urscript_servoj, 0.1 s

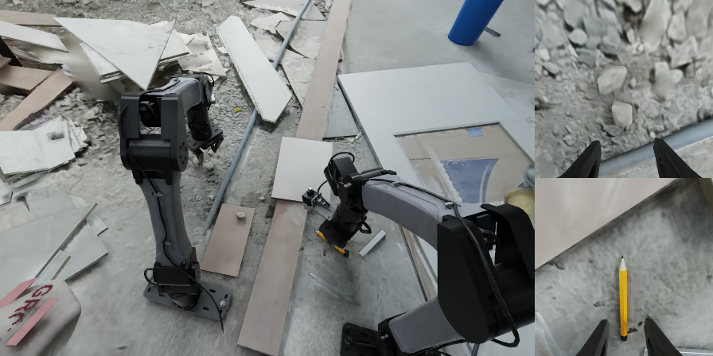R joints 32 89 52 -49 -1 -29, 220 -80 29, 4 7 -100, 87 -48 0, 35. L joints 14 116 91 -62 -1 -46, 383 331 49, 3 4 -100, 87 -50 1, 50. Camera -128 -5 709, 57 16 -80, 27 -96 -1
servoj([0.5609, 1.5564, 0.9136, -0.8473, -0.0259, -0.5061]) # right
rq_move(159) # right
servoj([0.2455, 2.0276, 1.5936, -1.0824, -0.0175, -0.8101]) # left
rq_move(117) # left

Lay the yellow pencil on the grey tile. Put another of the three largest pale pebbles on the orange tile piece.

rq_move(161) # right
servoj([0.2589, 2.0736, 1.6117, -1.1154, 0.0140, -0.8218]) # left
rq_move(114) # left
